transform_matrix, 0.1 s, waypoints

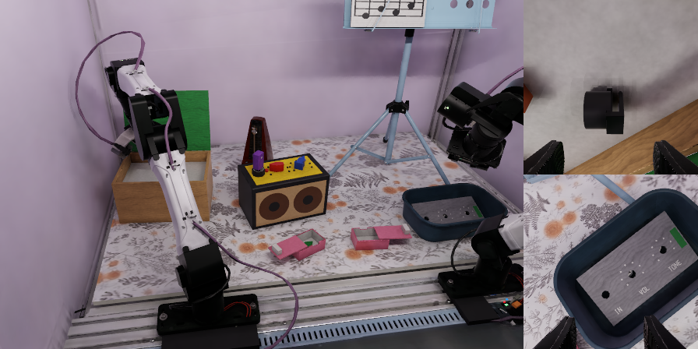R 166 -292 234, 61 -26 -75, -54 -83 -15, 33. L 454 422 153, 15 -20 -97, 78 62 -1, 46. Camera -568 289 688, 84 -13 -52, -15 -99 1
right matrix: 0.583 -0.538 0.608 0.166 -0.496 -0.829 -0.258 -0.292 0.643 -0.151 -0.751 0.234; gripper: 0.033
left matrix: -0.608 0.781 0.146 0.454 0.754 0.625 -0.201 0.422 -0.248 -0.012 -0.969 0.153; gripper: 0.046

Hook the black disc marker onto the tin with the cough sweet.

right matrix: 0.578 -0.547 0.606 0.166 -0.503 -0.823 -0.264 -0.292 0.643 -0.153 -0.750 0.234; gripper: 0.034
left matrix: -0.601 0.785 0.150 0.454 0.759 0.620 -0.200 0.418 -0.250 -0.006 -0.968 0.133; gripper: 0.045
